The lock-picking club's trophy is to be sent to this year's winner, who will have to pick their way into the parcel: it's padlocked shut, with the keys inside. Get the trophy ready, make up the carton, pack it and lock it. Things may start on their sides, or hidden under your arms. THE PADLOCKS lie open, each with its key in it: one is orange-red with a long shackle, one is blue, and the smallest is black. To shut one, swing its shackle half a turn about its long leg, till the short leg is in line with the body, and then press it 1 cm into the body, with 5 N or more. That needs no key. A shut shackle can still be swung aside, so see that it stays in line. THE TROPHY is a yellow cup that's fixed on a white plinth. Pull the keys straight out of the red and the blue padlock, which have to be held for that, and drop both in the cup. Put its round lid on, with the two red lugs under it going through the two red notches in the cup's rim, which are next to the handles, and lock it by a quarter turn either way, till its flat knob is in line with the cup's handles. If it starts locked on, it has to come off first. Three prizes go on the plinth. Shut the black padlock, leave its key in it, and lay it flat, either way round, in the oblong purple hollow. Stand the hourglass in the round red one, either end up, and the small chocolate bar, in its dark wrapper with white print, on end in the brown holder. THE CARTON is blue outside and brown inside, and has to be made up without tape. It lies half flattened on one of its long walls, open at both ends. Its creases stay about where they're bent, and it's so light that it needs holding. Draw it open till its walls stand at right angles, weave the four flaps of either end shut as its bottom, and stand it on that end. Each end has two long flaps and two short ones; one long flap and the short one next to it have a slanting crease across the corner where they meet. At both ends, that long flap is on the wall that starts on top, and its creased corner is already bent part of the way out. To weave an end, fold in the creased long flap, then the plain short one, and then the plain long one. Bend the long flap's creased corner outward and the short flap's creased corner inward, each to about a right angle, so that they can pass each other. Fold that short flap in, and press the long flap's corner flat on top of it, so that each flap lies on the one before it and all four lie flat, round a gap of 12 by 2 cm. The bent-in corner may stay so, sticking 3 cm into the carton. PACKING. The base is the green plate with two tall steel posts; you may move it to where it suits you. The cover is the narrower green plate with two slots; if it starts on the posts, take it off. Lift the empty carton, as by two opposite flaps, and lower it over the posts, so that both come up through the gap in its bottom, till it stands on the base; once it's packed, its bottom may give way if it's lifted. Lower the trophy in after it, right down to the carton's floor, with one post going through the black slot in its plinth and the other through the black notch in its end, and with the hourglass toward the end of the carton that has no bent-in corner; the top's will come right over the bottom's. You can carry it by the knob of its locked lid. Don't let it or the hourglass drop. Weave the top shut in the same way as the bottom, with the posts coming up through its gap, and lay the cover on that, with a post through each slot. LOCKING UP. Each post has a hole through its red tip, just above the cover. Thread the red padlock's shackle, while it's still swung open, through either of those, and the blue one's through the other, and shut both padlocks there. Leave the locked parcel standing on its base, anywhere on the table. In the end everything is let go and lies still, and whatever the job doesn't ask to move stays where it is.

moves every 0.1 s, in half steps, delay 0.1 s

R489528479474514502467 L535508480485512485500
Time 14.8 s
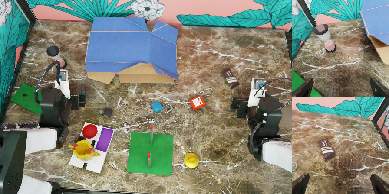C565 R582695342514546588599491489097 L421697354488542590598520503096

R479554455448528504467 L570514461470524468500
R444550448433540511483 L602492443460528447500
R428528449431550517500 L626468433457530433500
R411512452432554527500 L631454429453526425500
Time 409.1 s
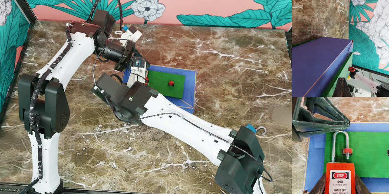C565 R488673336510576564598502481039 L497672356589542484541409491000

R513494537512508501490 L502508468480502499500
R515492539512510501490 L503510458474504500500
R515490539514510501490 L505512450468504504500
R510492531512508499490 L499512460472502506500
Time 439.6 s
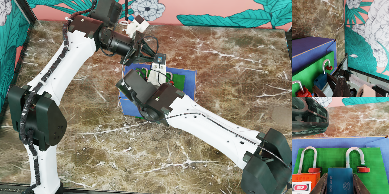C565 R503672340513570570598503479037 L504656352588546490546412490000

R506504500
R506502502
R506502502
R506502502
R506502502
R506502502
R506502502
R506502502
R504500502
hold
R508486495504504500490
R513470491506506502490
R515470489506506500490
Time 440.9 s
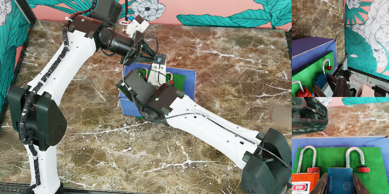C565 R503672340514570570598502479037 L504656352588546490546412490000

R513470485506506500490
R511470487506506502490
R509470491506506504490
R504486498504502502490
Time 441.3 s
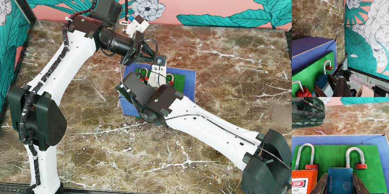C565 R503672339515570570598500479037 L504656352588546490546412490000

R500500498500500500490
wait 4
R502486496502502504490
R503474492505502508490
R503474492502502506490
R503474492502502506490
R502488496500502502490
R500502500500500500490
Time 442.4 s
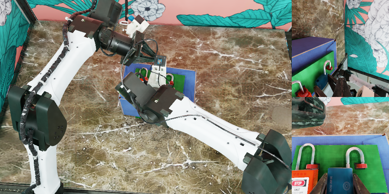C565 R503672339515570570598501479037 L504656352588546490546412490000

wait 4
R501492512
R502482522502502504490
R502482522
R497482518
R495494510500500502490
R492502503498498500490
R492502503
